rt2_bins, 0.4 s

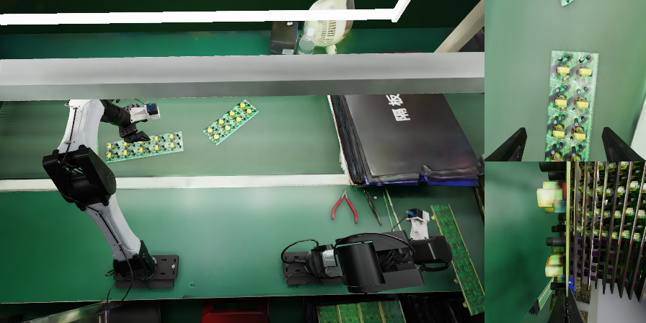R 37 -640 107, 10 -94 -34, -3 -34 94, 3. L 453 300 116, 15 -35 -92, -97 -23 -7, 77. Camera 0 -38 859, 40 -1 -92, -2 -100 0

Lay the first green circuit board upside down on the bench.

0 143 130 98 136 135 133 255 132 150 125 145 132 123 45
